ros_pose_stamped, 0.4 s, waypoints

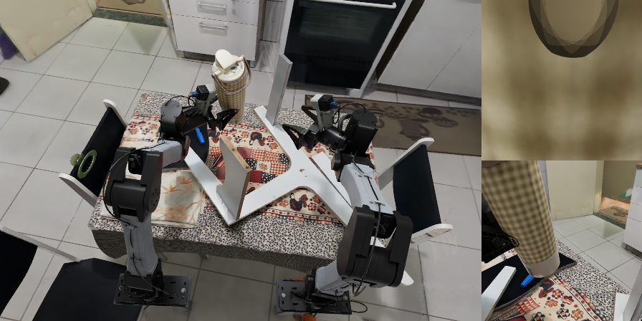R 436 -156 274, 62 77 -11, 78 -63 -3, 92. L 507 39 252, 49 -86 14, -86 -51 -10, 76. Camera -86 -3 891, 52 0 -86, 4 -100 2
right_pose: {position: {x: 0.4359, y: -0.1556, z: 0.2735}, orientation: {x: -0.677, y: -0.311, z: -0.598, w: 0.297}}
right_gripper: {position: 0.0922}
left_pose: {position: {x: 0.5065, y: 0.0389, z: 0.2516}, orientation: {x: 0.551, y: -0.357, z: 0.670, w: 0.346}}
left_gripper: {position: 0.0764}

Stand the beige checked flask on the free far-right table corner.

right_pose: {position: {x: 0.4478, y: -0.1334, z: 0.2618}, orientation: {x: -0.629, y: -0.337, z: -0.602, w: 0.359}}
left_pose: {position: {x: 0.5061, y: 0.0045, z: 0.2110}, orientation: {x: 0.560, y: -0.383, z: 0.610, w: 0.408}}
left_gripper: {position: 0.0362}
